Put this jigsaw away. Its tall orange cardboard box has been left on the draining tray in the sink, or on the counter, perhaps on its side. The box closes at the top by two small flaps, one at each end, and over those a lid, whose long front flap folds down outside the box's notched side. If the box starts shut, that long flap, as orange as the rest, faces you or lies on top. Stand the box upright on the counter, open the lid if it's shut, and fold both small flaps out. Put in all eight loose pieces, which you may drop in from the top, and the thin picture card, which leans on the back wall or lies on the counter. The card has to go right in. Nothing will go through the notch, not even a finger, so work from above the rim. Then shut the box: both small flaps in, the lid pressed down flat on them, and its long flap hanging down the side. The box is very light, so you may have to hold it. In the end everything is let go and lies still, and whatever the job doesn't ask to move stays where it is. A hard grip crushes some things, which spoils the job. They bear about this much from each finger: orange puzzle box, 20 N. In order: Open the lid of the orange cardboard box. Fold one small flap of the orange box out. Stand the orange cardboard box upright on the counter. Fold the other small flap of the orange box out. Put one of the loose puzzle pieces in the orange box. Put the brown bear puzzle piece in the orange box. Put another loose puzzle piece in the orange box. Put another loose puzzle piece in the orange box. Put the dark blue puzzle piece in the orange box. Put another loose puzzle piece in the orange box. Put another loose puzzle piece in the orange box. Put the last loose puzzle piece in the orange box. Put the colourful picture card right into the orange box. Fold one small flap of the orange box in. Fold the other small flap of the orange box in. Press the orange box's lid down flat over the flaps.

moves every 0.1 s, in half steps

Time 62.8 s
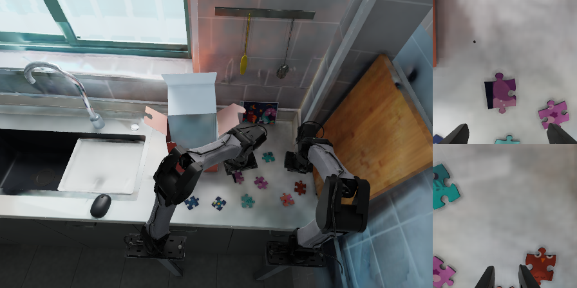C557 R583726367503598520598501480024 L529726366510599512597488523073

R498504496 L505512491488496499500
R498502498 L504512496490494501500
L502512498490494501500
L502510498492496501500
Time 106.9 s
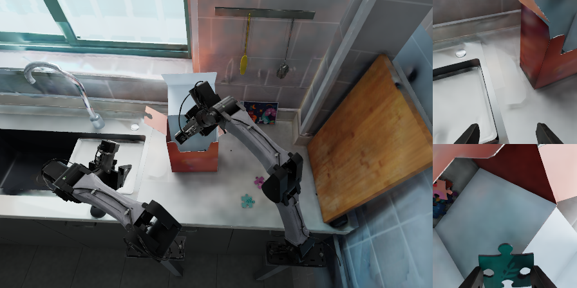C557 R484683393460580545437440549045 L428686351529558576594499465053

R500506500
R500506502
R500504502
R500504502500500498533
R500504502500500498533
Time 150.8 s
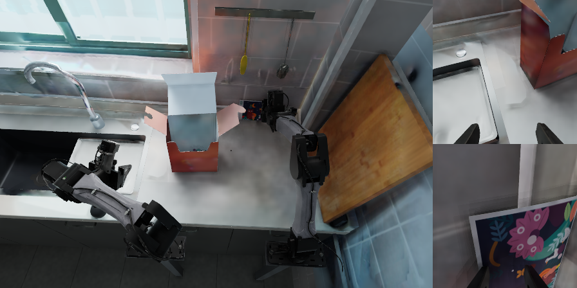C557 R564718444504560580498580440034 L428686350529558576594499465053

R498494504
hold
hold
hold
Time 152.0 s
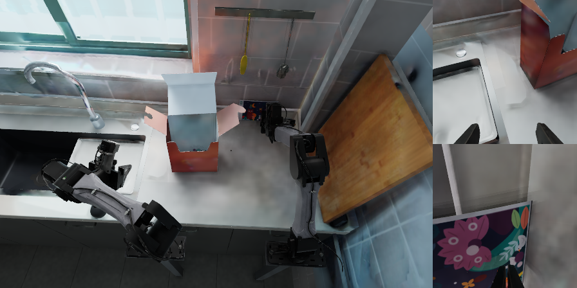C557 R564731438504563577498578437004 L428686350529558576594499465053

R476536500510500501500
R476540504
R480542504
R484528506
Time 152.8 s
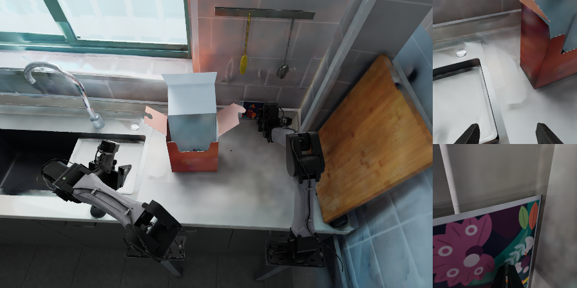C557 R562732443502557582498582443004 L428686350529558576594499465053

R490508503492502499500
R490512501492502499500
R490510503494504499500
R490510503
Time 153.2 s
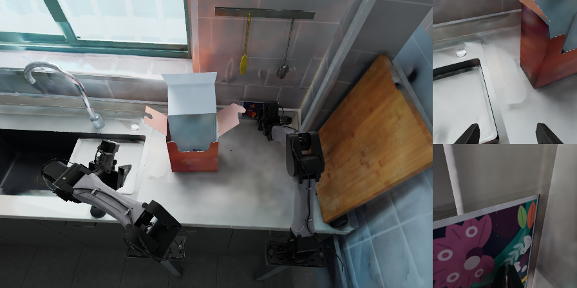C557 R562732444503559581498581441004 L428686350529558576594499465053

R490510503
R491506491
R492502479
R495482470
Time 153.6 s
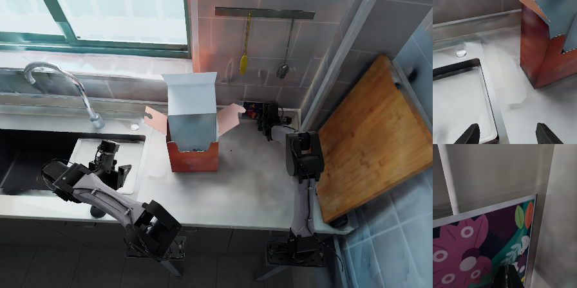C557 R562734443503560580498580440004 L428686350529558576594499465053

R498464462
R503420468
R506378475506504501500
R508362479
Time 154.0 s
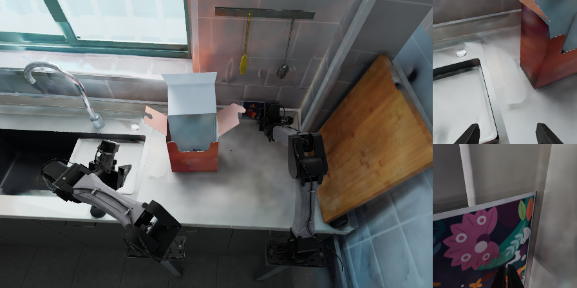C557 R562729440503560580498580440004 L428686350529558576594499465053

R510370479
R509398485
R511420489492502499500
R511448493492502499500
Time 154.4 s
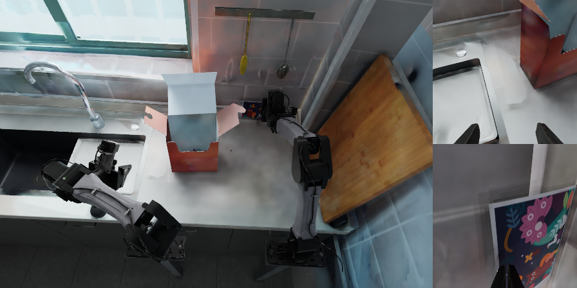C557 R562712442502557582498582444004 L428686350529558576594499465053

R510464497492502499500
R508478501492502499500
R507490505492502499500
R504506504490500499500
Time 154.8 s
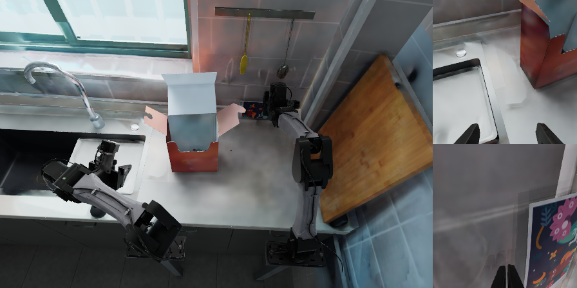C557 R563705445503554584497584446004 L428686350529558576594499465053

R506526499488500499500
R505536491486500497500
R503532488486500497500
R503522488488500499500
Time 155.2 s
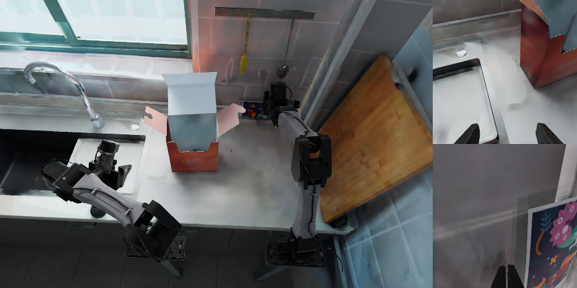C557 R563707446503556583497583444004 L428686350529558576594499465053

R501518488490500499500
R501516490490500499500
R501514490492500499500
R501510494494500499500
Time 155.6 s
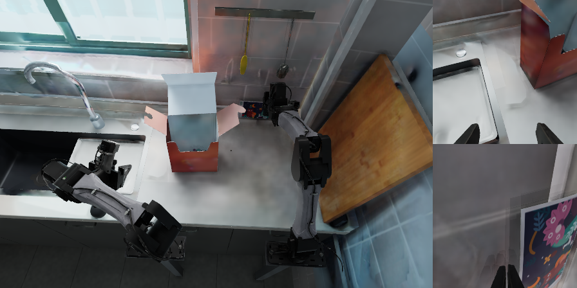C557 R563708445503558581498581442004 L428686350529558576594499465053

R502508496
R502504498
hold
hold
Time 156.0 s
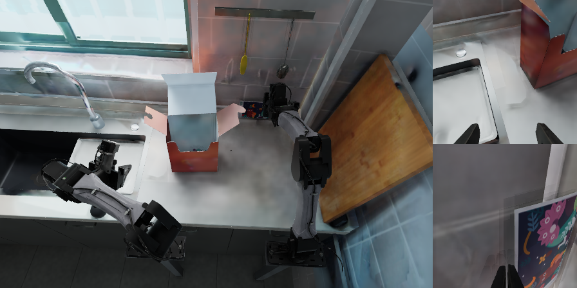C557 R563709444503560580498580440004 L428686350529558576594499465053

hold
R500500502500500500531
R500500502500500500531
R500500500500500500516
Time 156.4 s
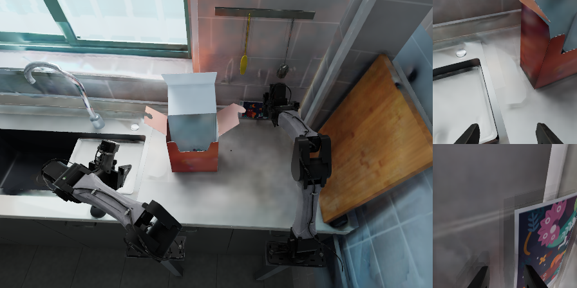C557 R563709444503560580498580440034 L428686350529558576594499465053

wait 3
R500502500
R500506500
R500512500
R500518502
R500520502
R500526502
R500528502
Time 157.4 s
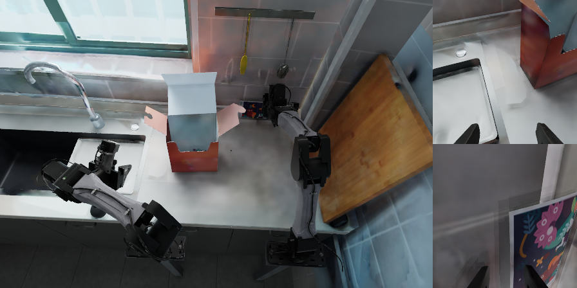C557 R563710444503560580498580440034 L428686350529558576594499465053

R500526502
R500526500
R500528502
R500522502
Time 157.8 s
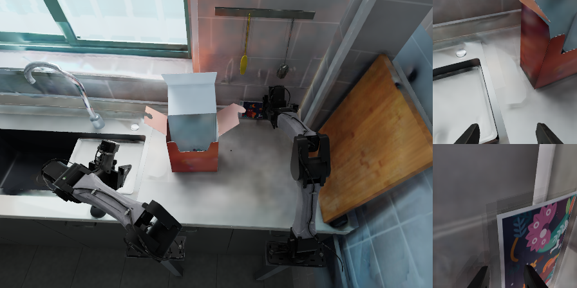C557 R563713444503561579498579439034 L428686350529558576594499465053

R500520504
R500520502
R500520502
R500520502
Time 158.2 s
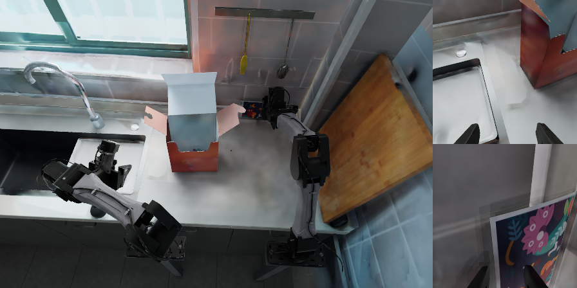C557 R564714444503561579498579439034 L428686350529558576594499465053

R500520502
R500518502
R500516502
R498514500
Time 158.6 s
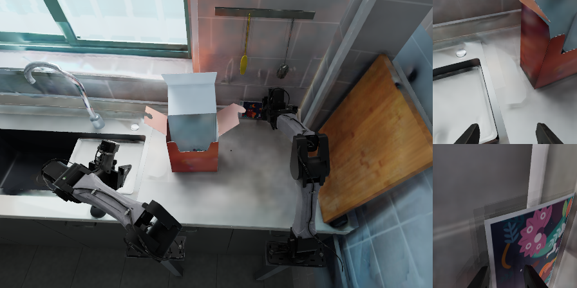C557 R564715444503561579498579439034 L428686350529558576594499465053

R498512500
R498512500
R498510500
R498508500
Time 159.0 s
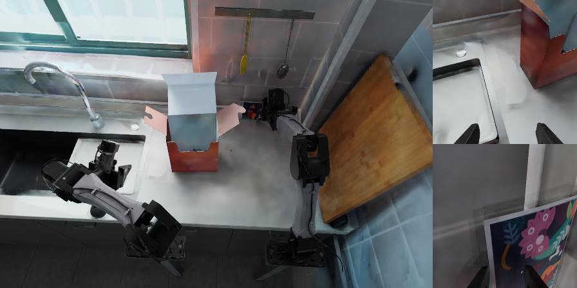C557 R564716444503560580498580440034 L428686350529558576594499465053

R498506502
R498504502
hold
hold
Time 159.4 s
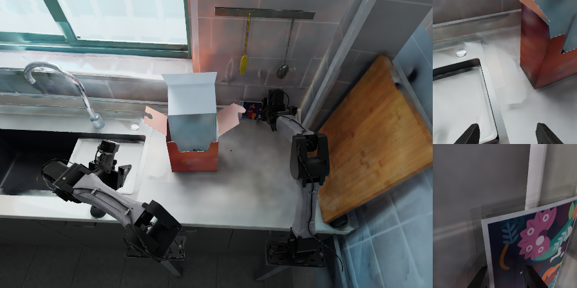C557 R564717445503559581498581441034 L428686350529558576594499465053

hold
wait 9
R499502494
R499502490
R500502484
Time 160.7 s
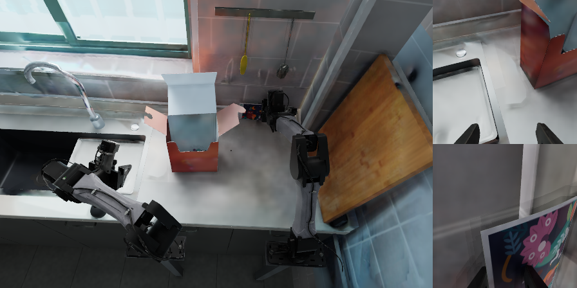C557 R564718444503560580498580440034 L428686350529558576594499465053

R498494482
R498484482
R498472480506500501500
R497452488510500503500
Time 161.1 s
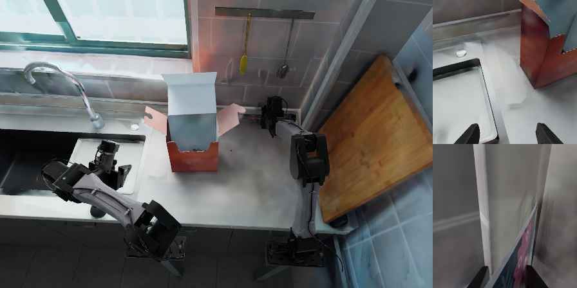C557 R564727439504566575499575434034 L428686350529558576594499465053

R496434496515500505500
R496418502511496509500
R496414502507494513500
R498420498496488520500
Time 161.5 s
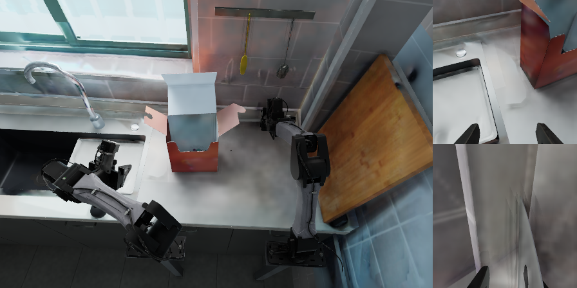C557 R563728437501567574499574433034 L428686350529558576594499465053

R502424496486486525500
R503426494477482530500
R499442486469478533500
R492470477459474536500
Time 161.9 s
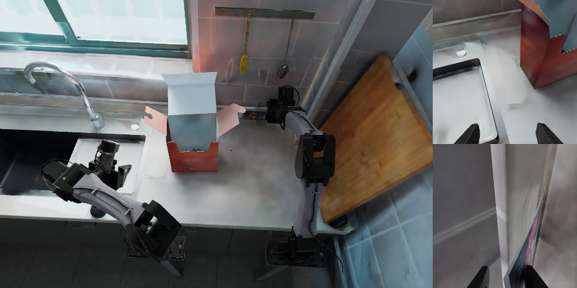C557 R565719439488571569494569428034 L428686350529558576594499465053

R487506465451472535500
R483530453447472531500
R483530445451474529500
R483514447462478524500
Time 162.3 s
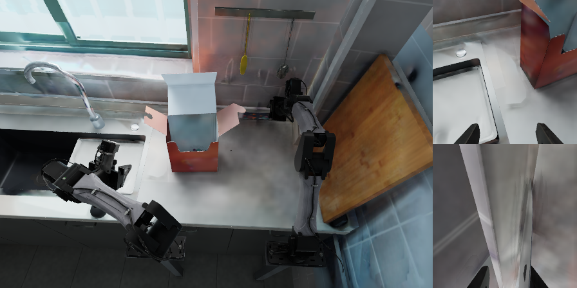C557 R565721438468580550494551414034 L428686350529558576594499465053

R485500453472484519500
R488492463481490512500
R489488473487494507500
R494486480492496505500
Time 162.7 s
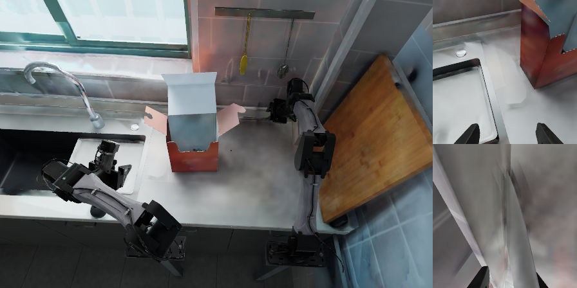C557 R564723434462582542496544410034 L428686350529558576594499465053

R495484486494498505500
R497484490
R497484490
R499486494
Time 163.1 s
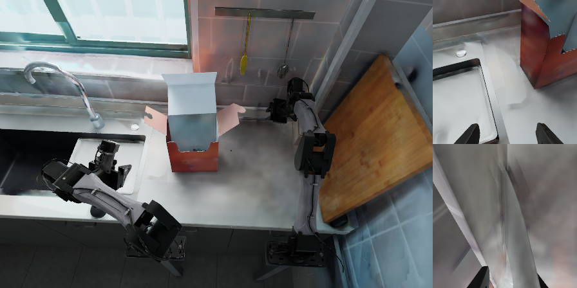C557 R564722433460582540496542410034 L428686350529558576594499465053

R499492494
R502496496
hold
hold
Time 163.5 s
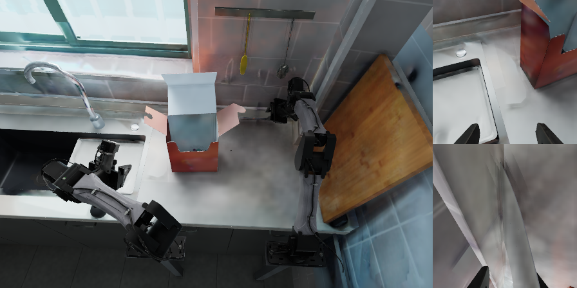C557 R564721433460583539496541409034 L428686350529558576594499465053

hold
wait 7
R500498502502500500495
R500498502502500500495
R500498502502500500492
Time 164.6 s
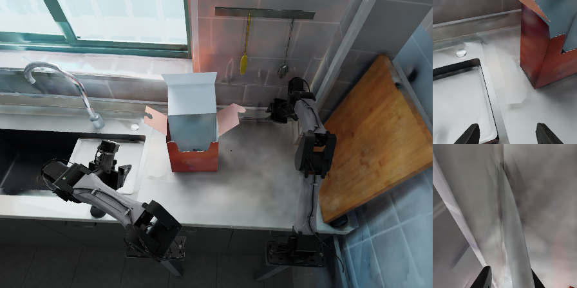C557 R564721433460583539496541409029 L428686350529558576594499465053

R500498502502500500492
R500498502502500500492
R500498502502500500492
R500498502502500500492
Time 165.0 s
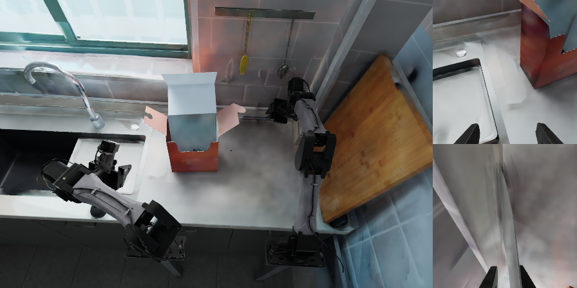C557 R564721433460583539496541409019 L428686350529558576594499465053

R500496502502500500492
R500494502502500500493
R500494502502500500495
R500494502502500500495
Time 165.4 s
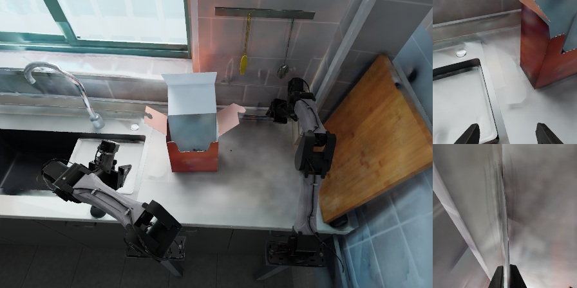C557 R564722433460583539496541409007 L428686350529558576594499465053

R500494502502500500495
R500494502
R500496500
R500496500
R500496500
R500496500500500500506
R500496500
R500496500
hold
R495488492
R489480487
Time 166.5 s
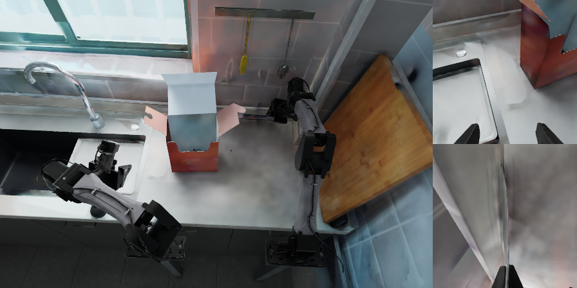C557 R564721433460583539496541409003 L428686350529558576594499465053

R481472466
R473464448
R471460427
R468456419
